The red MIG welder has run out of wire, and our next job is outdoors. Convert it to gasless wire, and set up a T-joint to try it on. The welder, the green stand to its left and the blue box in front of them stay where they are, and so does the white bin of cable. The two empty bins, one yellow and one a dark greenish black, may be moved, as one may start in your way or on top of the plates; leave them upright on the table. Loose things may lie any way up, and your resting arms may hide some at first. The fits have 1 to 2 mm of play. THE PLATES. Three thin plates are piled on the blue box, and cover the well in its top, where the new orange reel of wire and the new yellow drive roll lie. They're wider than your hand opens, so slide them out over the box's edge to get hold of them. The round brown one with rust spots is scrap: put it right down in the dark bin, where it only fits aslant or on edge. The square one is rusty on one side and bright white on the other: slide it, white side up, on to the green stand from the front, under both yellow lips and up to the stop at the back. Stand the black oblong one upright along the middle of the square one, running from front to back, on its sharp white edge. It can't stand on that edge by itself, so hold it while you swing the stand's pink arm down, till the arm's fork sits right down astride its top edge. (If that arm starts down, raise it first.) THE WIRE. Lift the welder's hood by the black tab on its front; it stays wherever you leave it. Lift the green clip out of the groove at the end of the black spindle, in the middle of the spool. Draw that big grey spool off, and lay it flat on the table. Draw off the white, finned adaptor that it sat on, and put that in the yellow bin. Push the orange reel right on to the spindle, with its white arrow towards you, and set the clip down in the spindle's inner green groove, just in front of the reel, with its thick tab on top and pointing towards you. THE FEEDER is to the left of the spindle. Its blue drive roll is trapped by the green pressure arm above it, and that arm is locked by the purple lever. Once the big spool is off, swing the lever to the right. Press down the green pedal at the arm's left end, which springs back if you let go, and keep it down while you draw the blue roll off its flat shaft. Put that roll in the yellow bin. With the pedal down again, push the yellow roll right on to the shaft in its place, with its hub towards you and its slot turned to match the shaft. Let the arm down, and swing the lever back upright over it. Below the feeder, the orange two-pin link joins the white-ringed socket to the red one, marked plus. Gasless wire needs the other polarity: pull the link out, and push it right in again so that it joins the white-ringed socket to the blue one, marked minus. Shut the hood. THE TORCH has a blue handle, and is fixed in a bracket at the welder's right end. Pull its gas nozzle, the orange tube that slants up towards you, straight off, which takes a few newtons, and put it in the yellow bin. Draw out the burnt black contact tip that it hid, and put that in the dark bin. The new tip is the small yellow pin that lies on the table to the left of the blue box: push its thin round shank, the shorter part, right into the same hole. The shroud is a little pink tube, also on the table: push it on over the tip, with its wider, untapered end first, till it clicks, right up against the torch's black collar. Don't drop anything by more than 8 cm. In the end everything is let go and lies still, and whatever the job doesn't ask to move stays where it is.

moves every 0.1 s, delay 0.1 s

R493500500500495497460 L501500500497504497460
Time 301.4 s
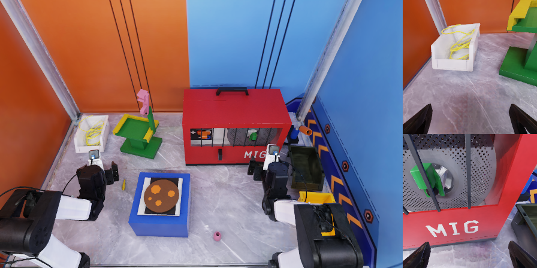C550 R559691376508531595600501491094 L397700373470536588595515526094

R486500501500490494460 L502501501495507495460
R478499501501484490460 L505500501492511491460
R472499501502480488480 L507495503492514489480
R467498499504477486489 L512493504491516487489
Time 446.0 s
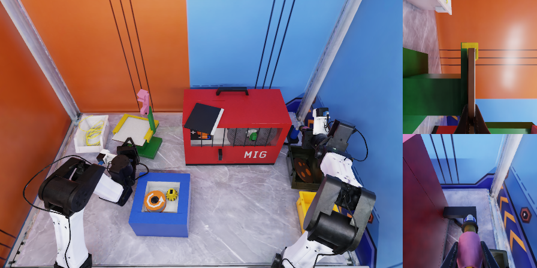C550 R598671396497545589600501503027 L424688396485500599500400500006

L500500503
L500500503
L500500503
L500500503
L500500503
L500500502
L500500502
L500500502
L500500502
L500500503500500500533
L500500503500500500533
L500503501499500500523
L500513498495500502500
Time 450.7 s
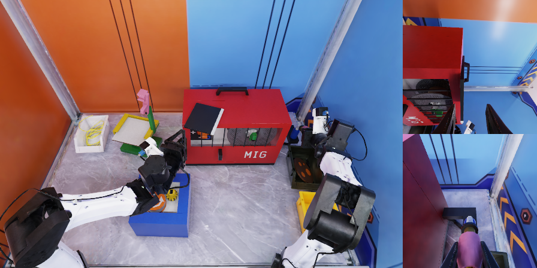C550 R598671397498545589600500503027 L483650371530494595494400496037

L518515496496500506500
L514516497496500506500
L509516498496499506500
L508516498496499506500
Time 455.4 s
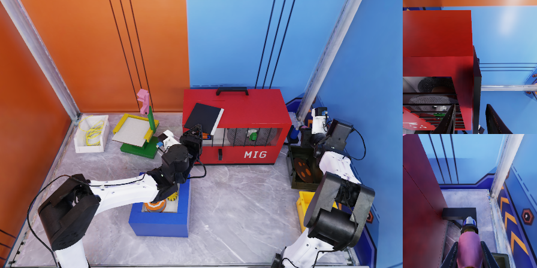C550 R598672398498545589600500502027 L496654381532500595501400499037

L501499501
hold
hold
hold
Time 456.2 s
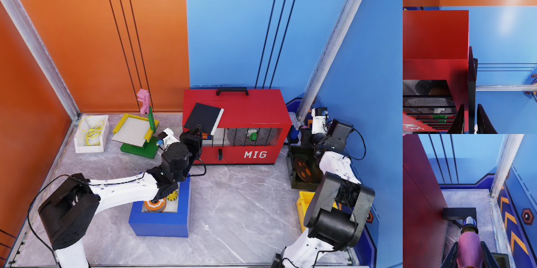C550 R598672398498545589600501502027 L496653381532499595500400499016

L500500500500500500495
L500500500500500500495
L500500500500500500495
R500502502
R500503505
R500505507
R500506509
R501506509
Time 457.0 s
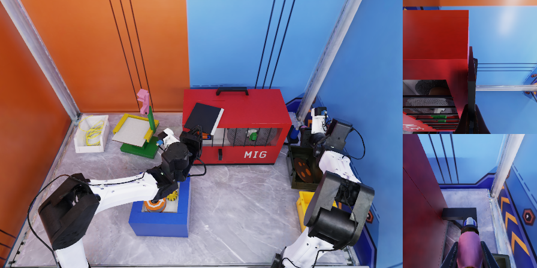C550 R598673398497546589600501503027 L496653381532499595500400499006

R501506510
R501505509
R501504506
R501501504
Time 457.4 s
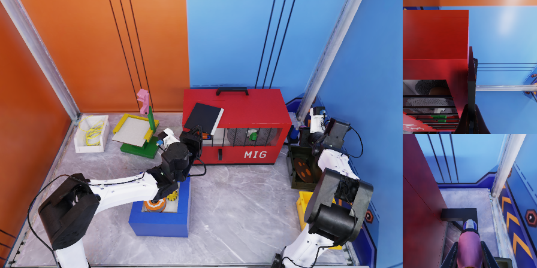C550 R598675400497546589600501502027 L496653381532499595500400499006

R501501504
R501501504
R501501504
R501501503
R501501503
R501501503
R500502503
R500502503
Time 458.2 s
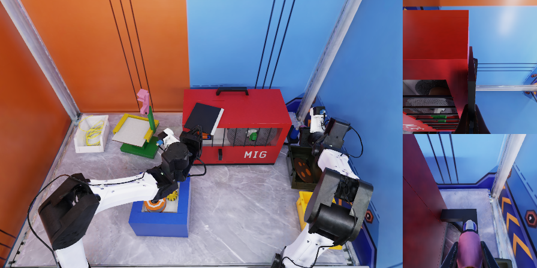C550 R598674400497546589600501502027 L496653381532499595500400499006

R500502503
R500502503
R500502503 L500491500
R500502503 L500483499
R501502503 L500478499
R500502503 L499473499
R500502503 L498475497
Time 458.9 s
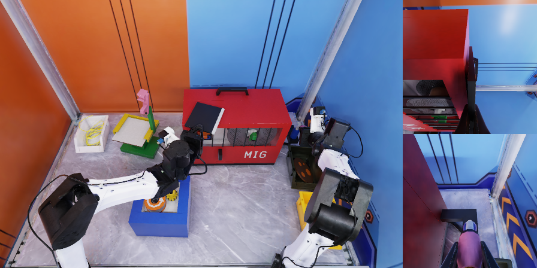C550 R598674400497546589600501502027 L496653382532502595502400501006

R500502502 L496476496502500497495
R501502502 L495477496503500496495
R500502503 L495477496503500496495
R500502503 L495477496503500496495
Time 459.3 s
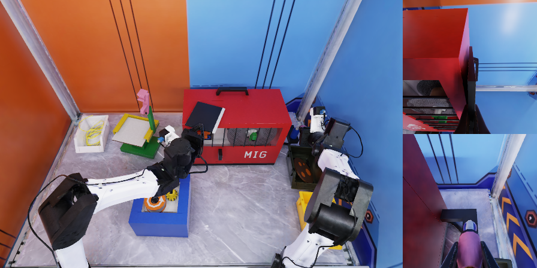C550 R598674400497546589600501502027 L497652382532503595504400502006

R500502502 L495477496503500496495
R500502502 L496478496503500496495
R500502502 L497480497503500496495
R500502503 L498486499503500497495
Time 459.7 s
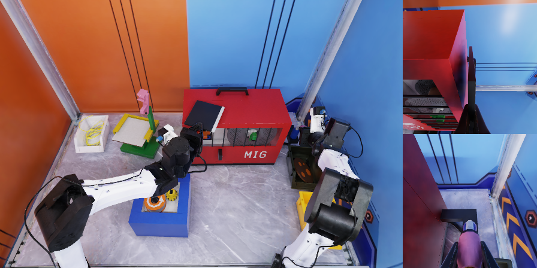C550 R598674401497546589600501502027 L496650382532503595503400502006

R500502503 L500493500
R501502502
R501502502
R500502502
R500502502
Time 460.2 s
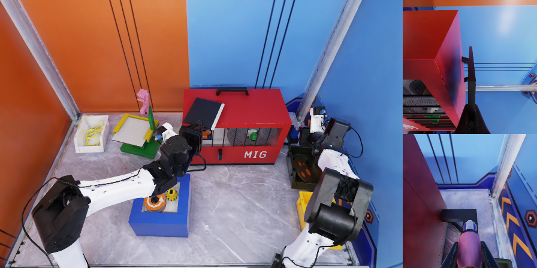C550 R598674401497546589600501502027 L496647381532500595501400500006

R500502502
R500502502
R500502502 L501502500
R500502502 L501503500
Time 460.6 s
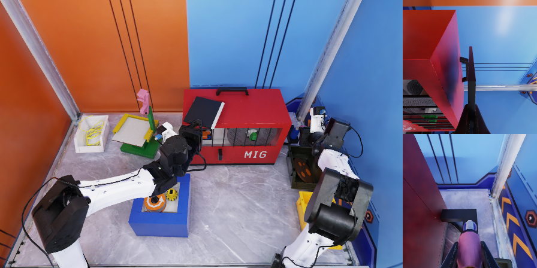C550 R598674401497546589600501502027 L496646381532499595500400499006

R500502502 L501504500
R500502502 L501504501
R500502502500500499519 L501504500
R500502502500500499518 L500504500
R500502502500500500513 L500504501
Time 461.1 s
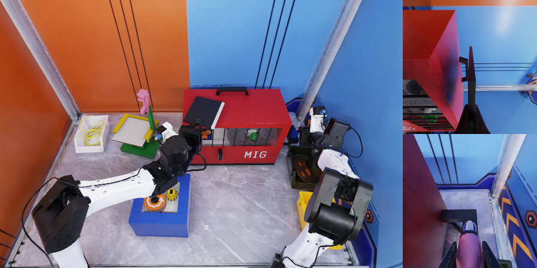C550 R598675401497546589600501503037 L496645381532499595500400498006

R501498498 L501504500
R502495497 L501503500
R501496497 L500504501
R502490487 L492502488500501502495
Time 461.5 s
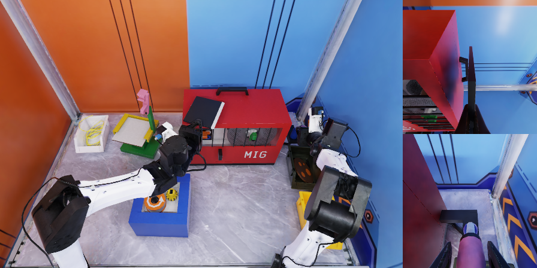C550 R598676402497546589600501503043 L496645381532499595500400498006

R502484478 L484500476500502503495
R501484478 L483500475500502503495
R499484474 L477490469502501502495
R495493473497498501500 L476485465503502503495
R493500471495497502500 L474490461502502504495
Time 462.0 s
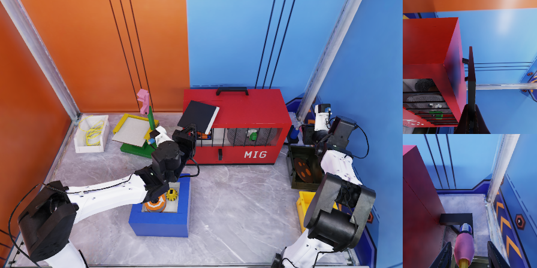C550 R600667398500542591600499500043 L490646375533500594503400498006

R493493475496498505500 L472491461502502505495
R492485480497499507500 L471494461502501506495
R492482485498500508500 L473500465500501507495
R493471491500502511500 L475504467499501508495
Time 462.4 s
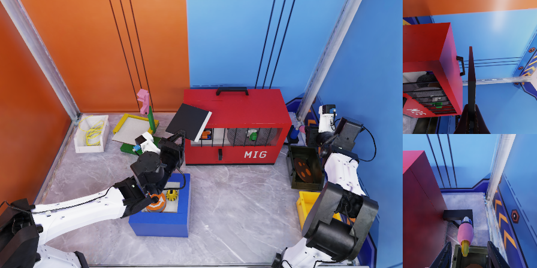C550 R599663393500543590600501500043 L482641364536496593505400494006

R496461494502504513500 L476506469499500508495
R497454495503506515500 L475509469498500509495
R497466494501504513500 L482511477498500508495
R485473494499501511500 L478512481499499510495
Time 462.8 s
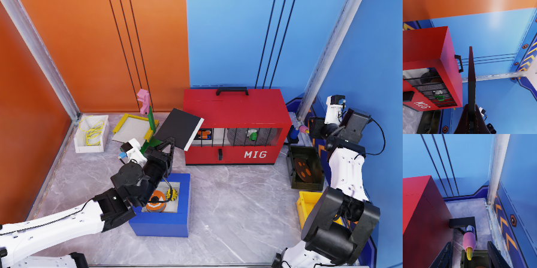C550 R600653393500540591600508496043 L476638355537495593507401492006

R473479495497498509500 L475516482500499512495
R465479496496496507500 L471519480500499515495
R457481501497493504500 L469518485502499517495
R455486504498492501500 L469518491503499519495
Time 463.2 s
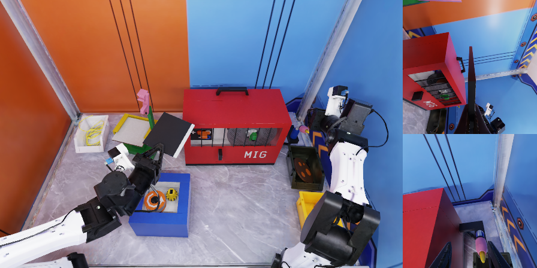C550 R594643394496539592599516497043 L468637348538495593514402489006

R455494506497492500500 L470524496503499521495
R469499503497494500500 L481525498501500518495
R471499504498495499500 L484525499501502519495
R469500507498494498500 L485525500502503519495
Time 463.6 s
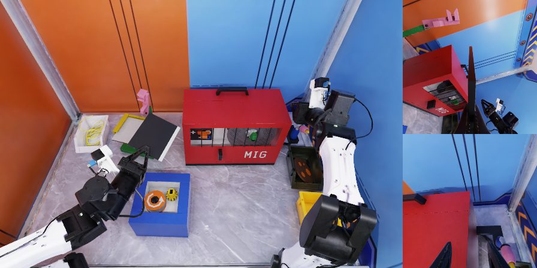C550 R579640397487539591599515507043 L458638347535494593527405484006

R462500510498492497500 L479526502503502521495
R469501508498493498500 L486522500502502517495
R471505508497494498500 L488521499502503517495
R470509508497494498500 L487522500503504518495
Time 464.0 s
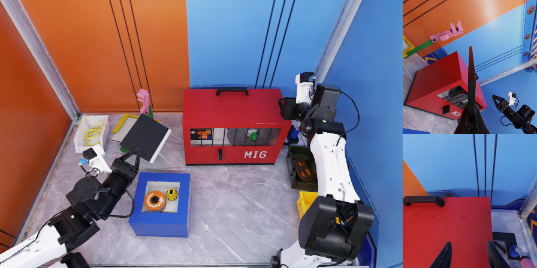C550 R568637399480538590598514516043 L451641348535495593541411480006

R463508510497492497500 L480525501504503520495
R469507508498493498500 L486522500502502516495
R469505507498494497500 L489520498502504516495
R469505506499494497500 L489520499502504517495
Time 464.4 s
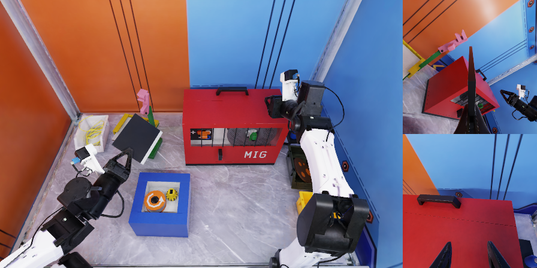C550 R557638402474539588596513523043 L445644349535495593553419476006

R462504508500493496500 L482523501503503518495
R470505506499494497500 L488521500502503514495
R469504506500494497500 L491521499502504514495
R469502506501493497500 L491520499502505515495
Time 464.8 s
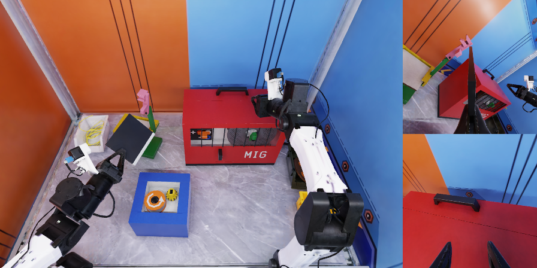C550 R545638403467540586595511531043 L439646350535496593563428473006

R462501506501492497500 L485519500503503516495
R469502505501493497500 L490516498503503513495
R468502504501494497500 L492517497503504513495
R467502503502494497500 L491518498503505514495
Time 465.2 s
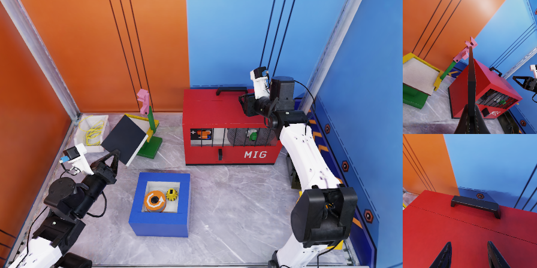C550 R534638404461540583592510538043 L433649351536497593572438470006

R461500504502493497500 L484517500504503515495
R469500503502494498500 L490513499503504511495
R468500502502494498500 L493512498504505511495
R467501501503494498500 L492511498505505512495
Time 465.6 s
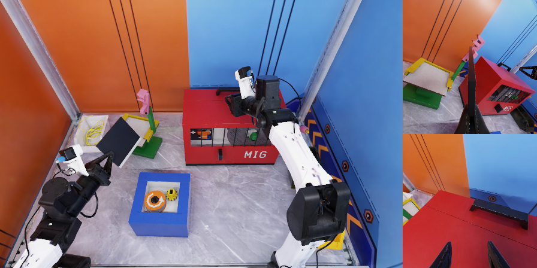C550 R522638404455539580589508545043 L427652352536499593579448469006

R460500501503493497500 L486513500506504514495
R468501501503494498500 L490512499505503511495
R467500499503494498500 L491511499505504512495
R468500498503494498500 L490512499506505514495
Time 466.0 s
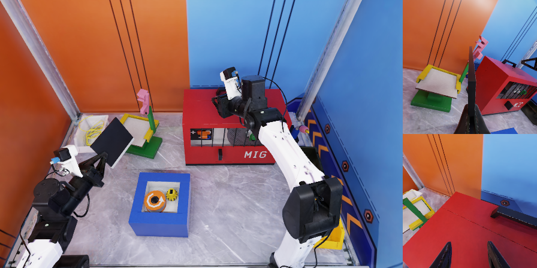C550 R510638402450539577585507552043 L422653352537498593584459466006

R461500497503493498500 L483514501506504516495
R469500498503495498500 L489513500505504512495
R467501496502494498500 L492512498505505512495
R467501495503495499500 L491513498506505514495
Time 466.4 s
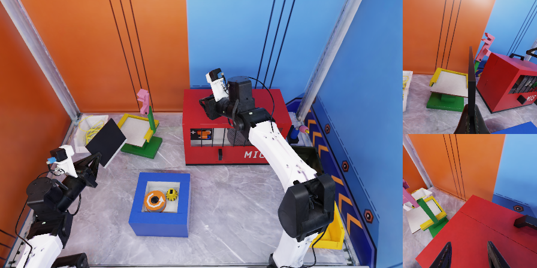C550 R499638400444538574581505558043 L416656354537500593589471465006

R461500494503493499500 L483512499508504516495
R470502496502495499500 L489511499506503512495
R468501494502494499500 L493511498505504511495
R467501493503495499500 L494509497505504511495
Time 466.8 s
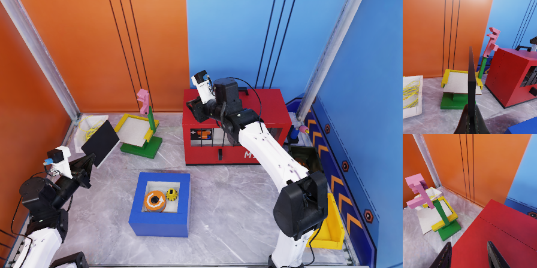C550 R488638397439537570577504564043 L410659355538500593591484463006

R462500490503494499500 L490510498505503512495
R458501488503493499500 L489512499504502510495
R456502487503493500500 L493511498504503509495
R468502492503495500500 L497509498503503507495
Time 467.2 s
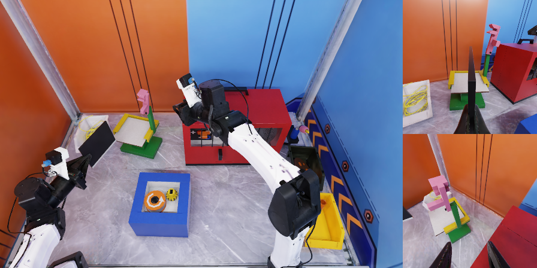C550 R476638392434536566572503570043 L406660356539499592592496461006

R469504494503496500500 L500508497501503504495
R468504495503496500500 L502507496
R466508499503496500500 L502507497
R468512503502497500500 L501508497
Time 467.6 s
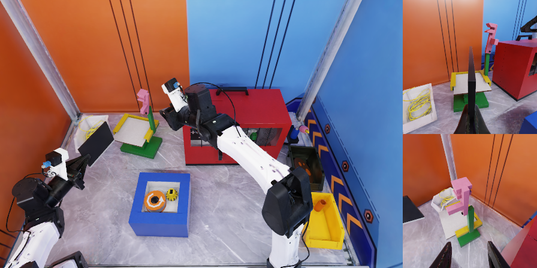C550 R465639389430535563567502574043 L405660356541498591591502459006

R478511505 L501508498
R485511510 L500508498
R489509511 L500507498
R489507512 L500505499
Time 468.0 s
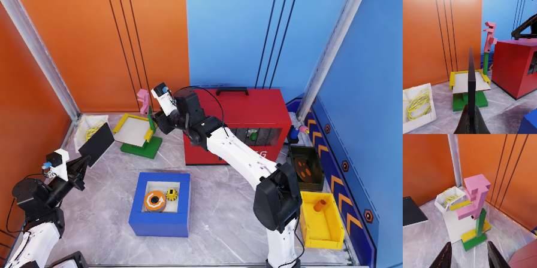C550 R458644389429535561565501576043 L405661355542499591591502459006

R490509511 L500503500
R491507508
R493506507
R493504506
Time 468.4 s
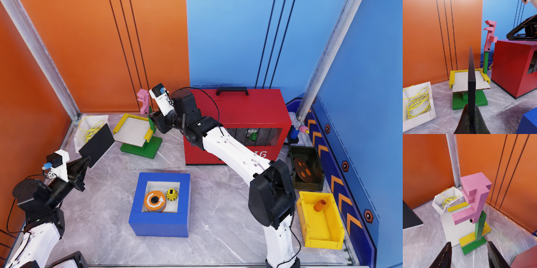C550 R456646392429535561566501576043 L405662355541499591591502459006

R492505506
R491506507
R491508507
R493506505
